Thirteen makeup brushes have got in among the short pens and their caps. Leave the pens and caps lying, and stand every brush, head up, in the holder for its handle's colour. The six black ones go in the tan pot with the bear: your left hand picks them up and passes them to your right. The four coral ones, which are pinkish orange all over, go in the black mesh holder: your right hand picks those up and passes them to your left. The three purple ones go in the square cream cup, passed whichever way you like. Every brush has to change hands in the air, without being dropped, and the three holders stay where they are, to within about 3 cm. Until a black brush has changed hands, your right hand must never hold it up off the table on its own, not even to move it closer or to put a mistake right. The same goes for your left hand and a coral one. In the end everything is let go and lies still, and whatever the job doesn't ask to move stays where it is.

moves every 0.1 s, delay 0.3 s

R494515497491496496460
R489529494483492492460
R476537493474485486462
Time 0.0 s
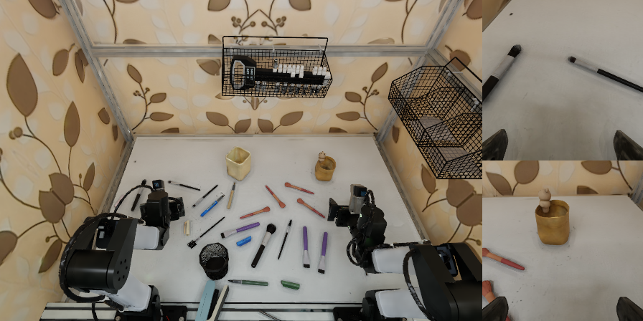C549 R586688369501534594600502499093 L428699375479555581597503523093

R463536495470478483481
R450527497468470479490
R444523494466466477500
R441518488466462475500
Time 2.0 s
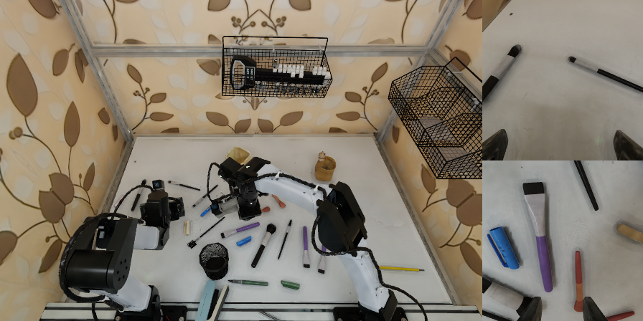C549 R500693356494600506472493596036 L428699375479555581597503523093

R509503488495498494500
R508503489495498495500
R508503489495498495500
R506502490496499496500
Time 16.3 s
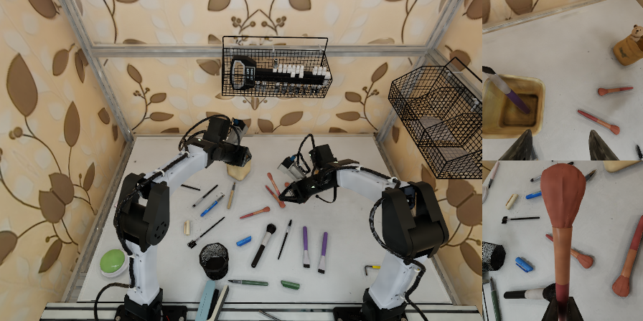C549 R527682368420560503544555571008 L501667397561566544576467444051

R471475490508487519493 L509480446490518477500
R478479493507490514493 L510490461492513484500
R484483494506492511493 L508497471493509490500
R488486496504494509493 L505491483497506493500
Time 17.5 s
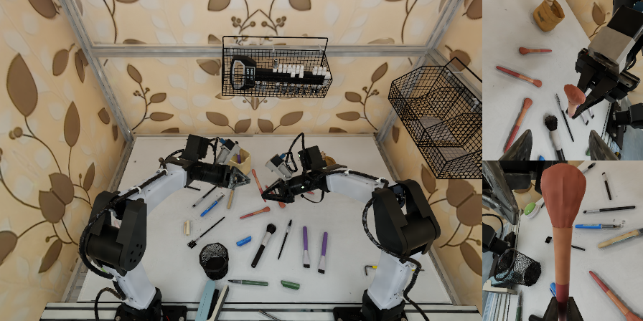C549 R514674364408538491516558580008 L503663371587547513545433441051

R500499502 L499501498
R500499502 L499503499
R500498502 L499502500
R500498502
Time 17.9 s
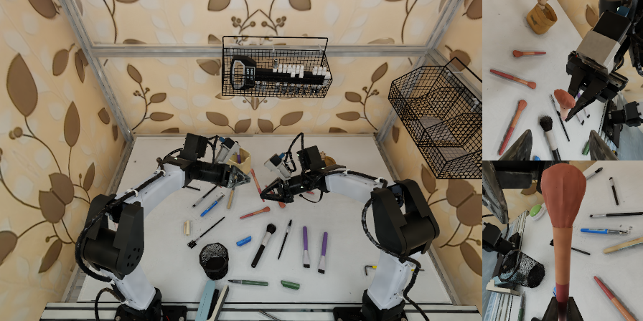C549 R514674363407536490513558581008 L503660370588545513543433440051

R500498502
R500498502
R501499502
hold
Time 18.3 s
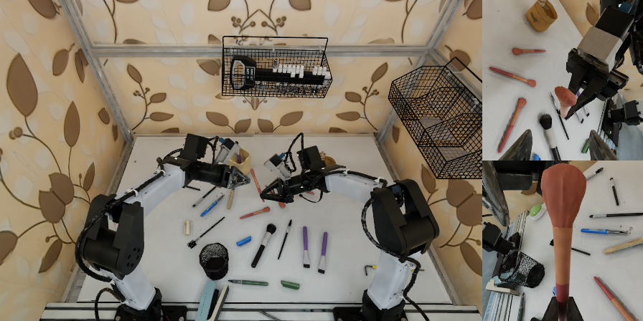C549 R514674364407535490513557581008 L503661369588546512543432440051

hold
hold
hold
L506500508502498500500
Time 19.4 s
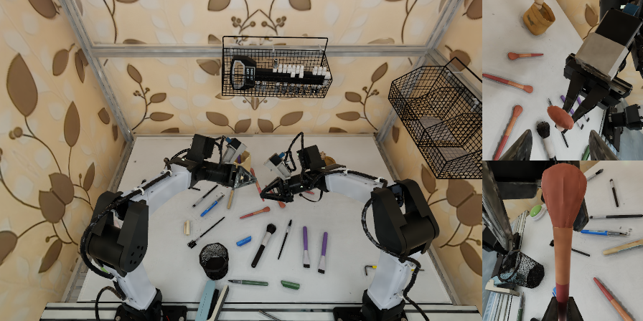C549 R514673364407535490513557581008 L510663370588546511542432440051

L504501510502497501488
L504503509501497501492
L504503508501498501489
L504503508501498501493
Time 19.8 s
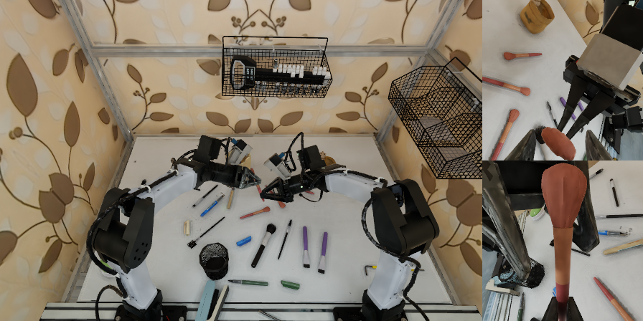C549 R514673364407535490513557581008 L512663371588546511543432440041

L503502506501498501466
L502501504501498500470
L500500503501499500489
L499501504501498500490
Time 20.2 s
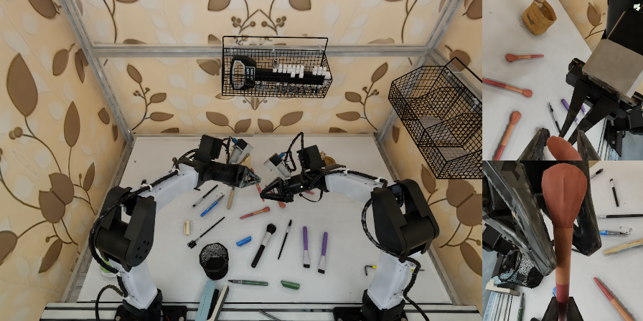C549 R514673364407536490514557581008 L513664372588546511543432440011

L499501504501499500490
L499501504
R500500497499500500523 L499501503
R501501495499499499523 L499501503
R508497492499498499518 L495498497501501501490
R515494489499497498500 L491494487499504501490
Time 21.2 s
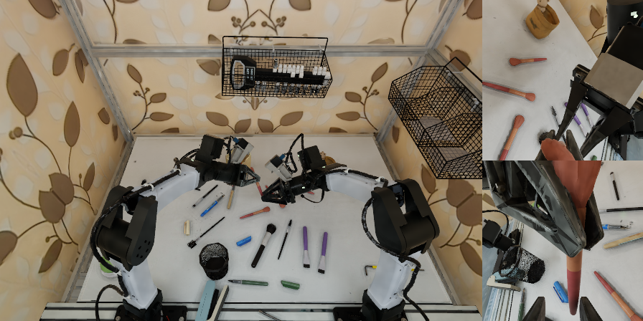C549 R517674363408539489514558580030 L512665373587548514545435439011

R551537520506505455500 L446503416514523515490
R558544523506504448500 L439503405516526515490
R564545524506500444500 L435504399518526515490
R570542523506497441500 L436504396519526514490
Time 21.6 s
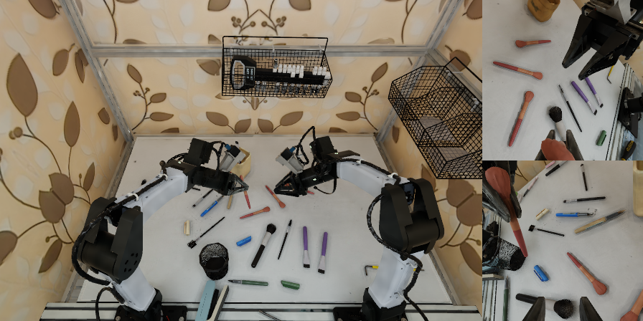C549 R529675372420560500534545583030 L499665361582556511545448427011

R569536523505493443500 L445505404518523513490
R567531523504491445500 L454505413517519511490
R555526518501491453500 L467505429513515509490
R543522514500492461500 L476506442510511507490
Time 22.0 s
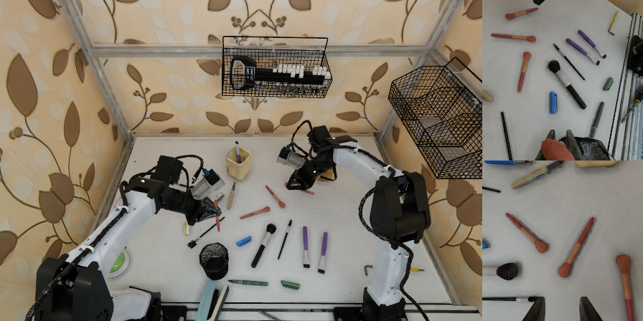C549 R544685383458590508549515586030 L479663336575565513536477410011

R529516506498494472500 L486505458504508504490
R519512503498495481500 L492505469500505502490
R513507498498497487500 L498505476497504500490
R509504496498498491500 L501506480494503499490
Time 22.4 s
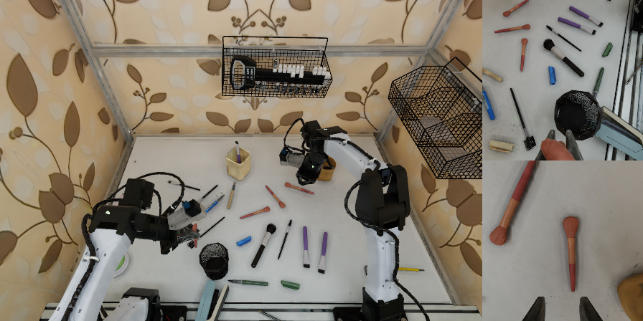C549 R555692391492599510545495589030 L469661322570568522529501404011

R507503495498499493500 L502506482493503498490
R505503495498499494500 L502506483493503498490
R504504495498499495500 L502506483493502498490
R504504495498499495500 L503506483492502498490
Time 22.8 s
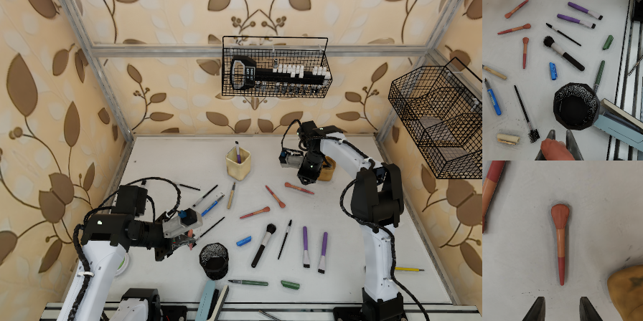C549 R557692392498600510543492590030 L468661321569568524528505404011

R504504495498499496500 L503504485493502498490
R503504496499499497500 L503502488495501498490
R502503498 L503500492497501498490
R501502498 L503499495498501497490
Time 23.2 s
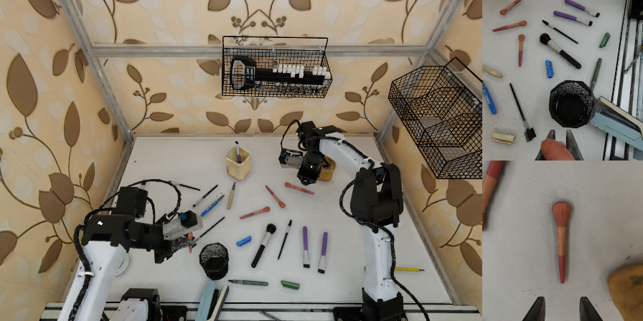C549 R558693392501600509542491590030 L467662318569569520527501404011

R501502498 L503498498
R500502498 L502498500
R500502498 L501499501
R500502498
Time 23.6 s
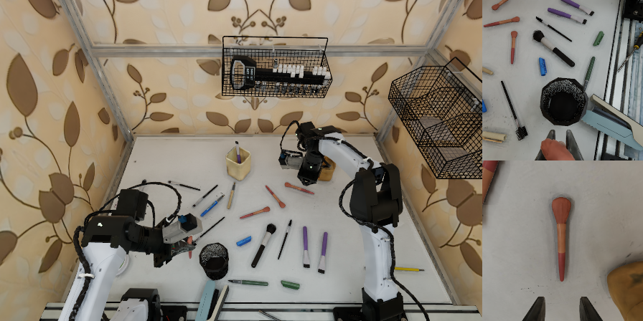C549 R558693392502600509541491591030 L468663316570569518526499403011

hold
hold
R499498501
R499498502
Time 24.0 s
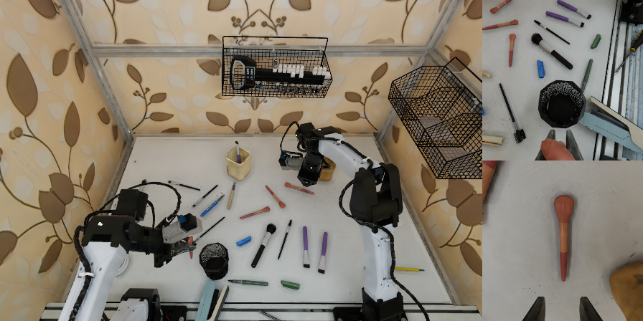C549 R558694391503600508541492591030 L468662316571568517526498403011

R499498502
R499498501
R500498501
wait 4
R501507511505499501500 L502499507500496501490
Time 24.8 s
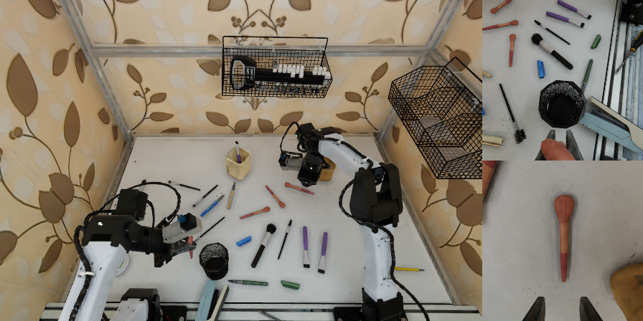C549 R558694391503600508541491591030 L468662316571568517526498403011

R502515522509498503500 L504498514500492501490
R508531514505499502500 L511496519501491501490
R512542504500501500500 L517496521503490501490
R512538500 L525496516503494502490
R508530502 L530496512503497501490
R505524502499501500500 L528496510503499501490
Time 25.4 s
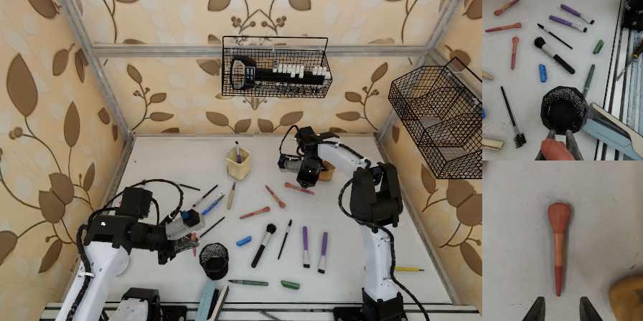C549 R559701392502599511539489591030 L472661319572567518528496404011

R505522500498501500500 L524498510503499501490
R505519499 L517500513505497501490
R505515499 L512500515508497500490
R505511500 L506512517509496500490
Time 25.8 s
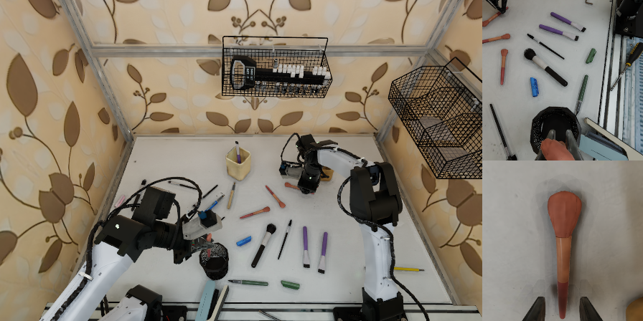C549 R560708392502599511540489591030 L482661317573567513522495403011

R505509499 L504522519509496501490
R505509499 L502537515507497502490
R505509499 L501544513506497503490
R506509495497501499470 L499543510505497503490
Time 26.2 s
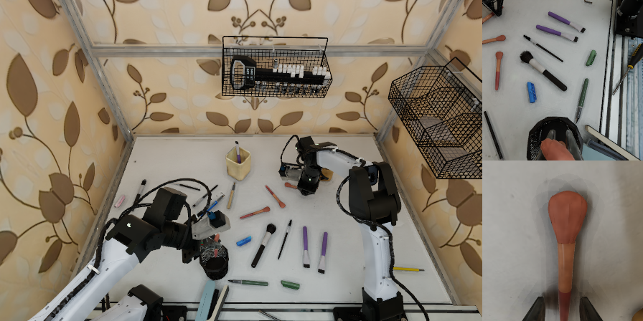C549 R560709392502599510539490591030 L485667318572568513522495403011

R507509492495501499470 L499538508504498503490
R505493492496501500489 L500522509505498503490
R504476491497502501493 L500512509505498502490
R495460494499503504492 L501502511506498501490
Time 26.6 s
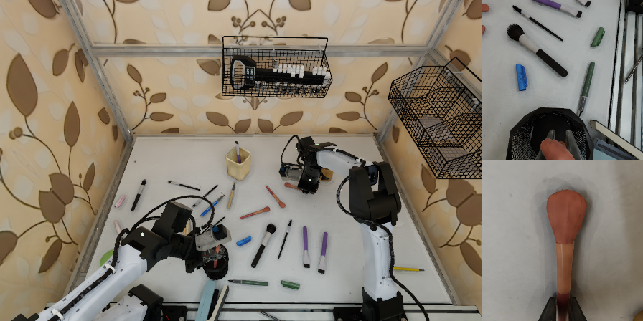C549 R560709392502599510540490591009 L483685317569572510523491403011

R485445499503505508492 L501500510506498501490
R468439505510507517492 L501498510506498501490
R456440505514509524492 L501498509506498501490
R441448494513509531492 L500498509505498501518
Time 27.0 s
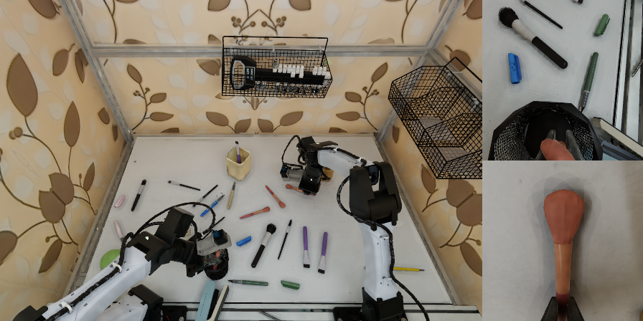C549 R561706390502600506541494591009 L483688317568572509523491403011

R430459485511509536492 L500498508505498502518
R424463475508506540492 L500498507504498501514
R421460473507505543492 L500498505503499501500
R421452472507502546493 L496492496499500501500
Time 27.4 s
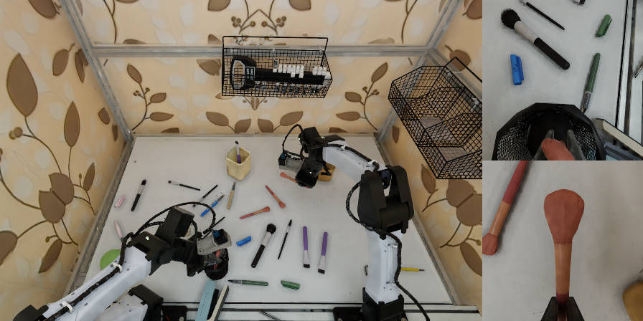C549 R549694387481597516550495586009 L483688318568572511523493403027

R422446471507500547492 L492486487494501502500
R425443467506496547492 L496464496493497496500
R428440463505493547492 L502445508494492490500
R434440458504489544492 L512436528490485480524
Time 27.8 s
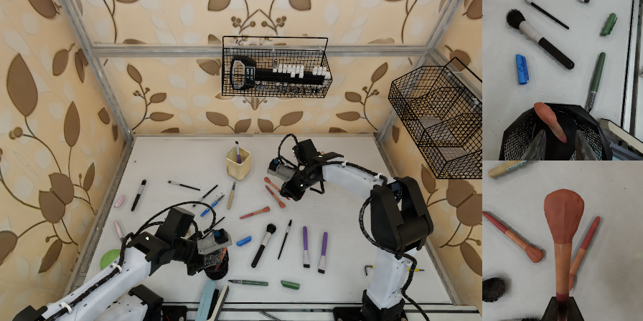C549 R529690374449584518552513584009 L482687317567574512524494403027

R439440455504486542492 L520435539485481472524
R449445456504485537492 L521447547478481470512
R457451458503485532493 L520455552475482469500
R468460466503487525492 L516464547478486473500
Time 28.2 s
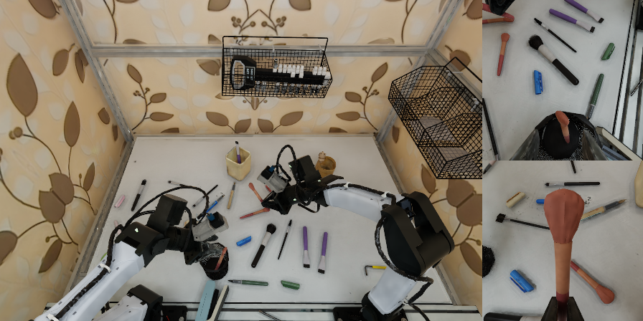C549 R512682359422561513539531587009 L484670326574565521537487408051

R475466472503489520492 L512468539483490477500
R482472481503492515493 L509473525490495483500
R487477486503494512492 L506480517494498488500
R490477492504495510492 L504486508497500492500
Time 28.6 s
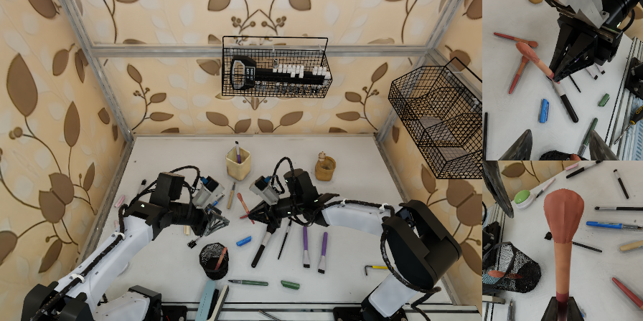C549 R503679347410544502522540589009 L488664342582553522549456425051

R492478495504496508492 L503487504499501494500
R493478496504496507492 L503487503501502495500
R493479496504497507493 L503488502501502495500
R494479496504497507492 L502488502501502496500
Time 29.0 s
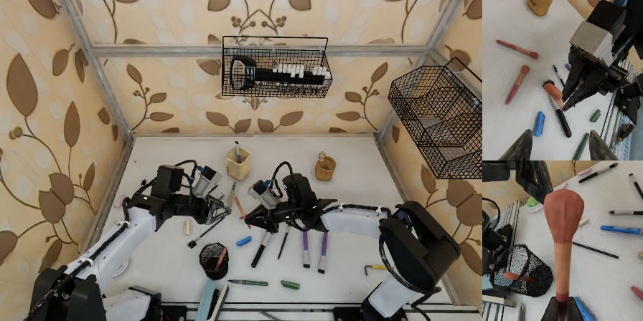C549 R501678344408540499518542589009 L489662345584549522548448429051

R494479497504497507492 L502489502501502496500
R495482497504497506493 L502490502501502497500
R497486498503498504492 L501495500
R498492499502499502493 L501498500
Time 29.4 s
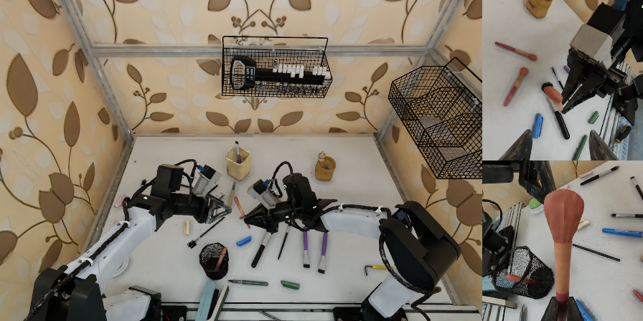C549 R500676344408538499516542590009 L489661346586547522547448429051

R499497500
hold
hold
hold
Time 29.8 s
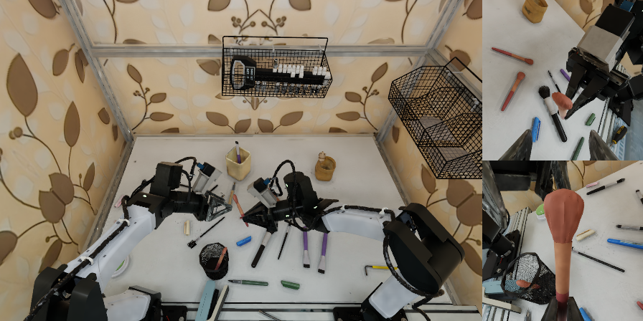C549 R500673343406535498512540591009 L489659346587545521545447428051

L505498509503497499500
L510496519505494499500
L521504516504495499500
L530514510501498501500
L527518503498499502500
L518521501497499503500
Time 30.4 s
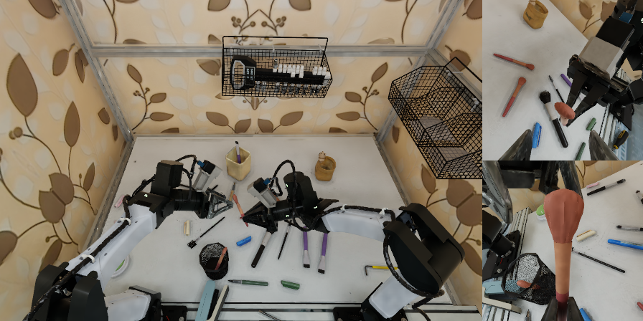C549 R500673343406534498512540591009 L492658349587543524545448427051

L507516502498497503493
L502513502499497503493
L499511501499497502488
L499511501499497502491
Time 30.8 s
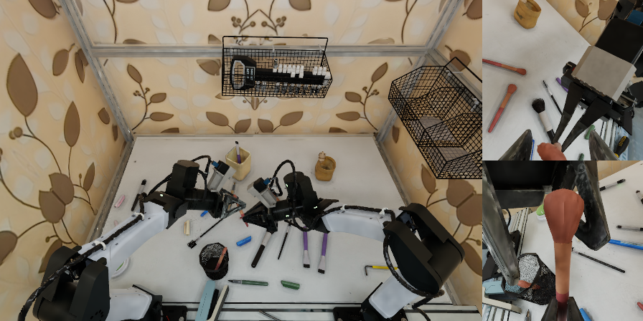C549 R500673343406534498512540591009 L500661349588543520543447427048

L499511500499497503489
L499512500499498503493
L499510500499498502467
L500506500499499501470
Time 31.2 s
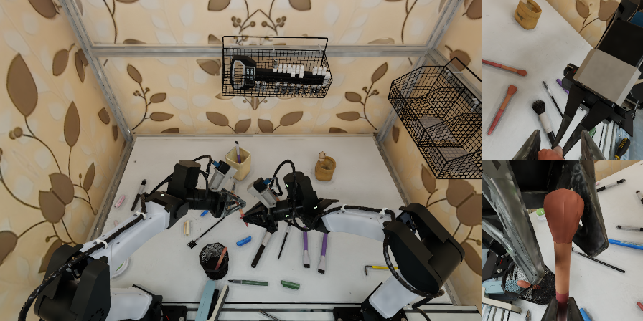C549 R500673343406534498512540591009 L500661350588543521543447427033

L500503500500499501489
L500503501501499501489
L500502500501500501489
hold
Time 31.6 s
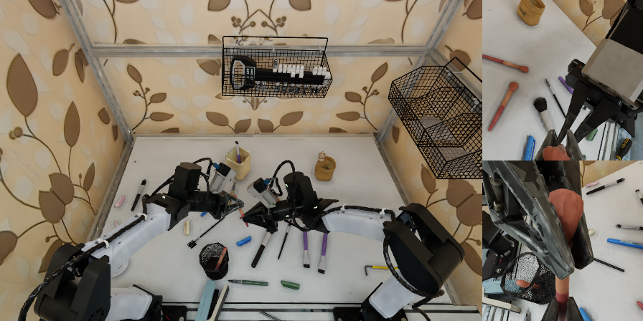C549 R500673343406535498513540591008 L500663349587544521545446429012

R500499499499499500523
R501501497499498500523
R509503494497498498517 L495503494500502502490
R518508491495497496500 L492504487497504503490
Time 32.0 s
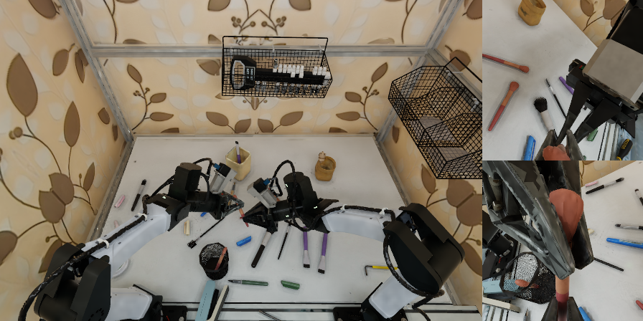C549 R500673343407535498513539591013 L500663349587544522545447429011

R530509505495505491500 L482500485502505507490
R540509520496513487500 L473493485508505510490
R545525535493523476500 L461487476518510514490
R546542544491529466500 L454484468525516518490
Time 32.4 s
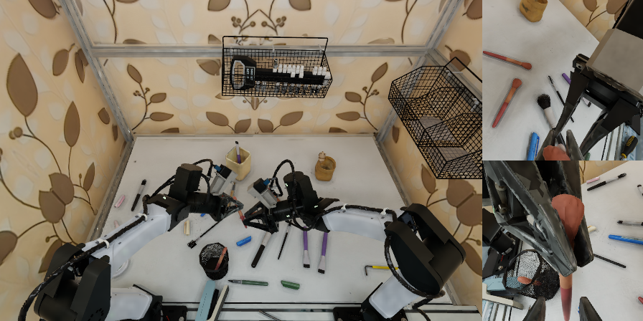C549 R502674343408538497514542590030 L499666348585549520546449427011

R552554551490533457500 L450482455529521520490
R561563556489535450500 L449483444530524521490
R563560555490533450500 L455490435522523518490
R563551551493529452500 L462497430515521516490
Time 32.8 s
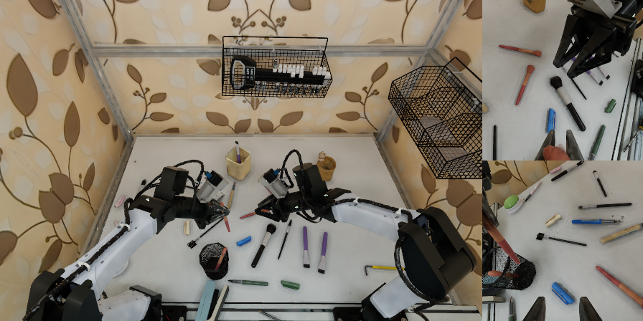C549 R512677357420558517545538581030 L485663341578557525545476414011

R554539539495523461500 L473507436504516512490
R546531530496518468500 L482512443496512508490
R534524518496512477500 L490510459493508504490
R525520511497508485500 L495508472493504501490
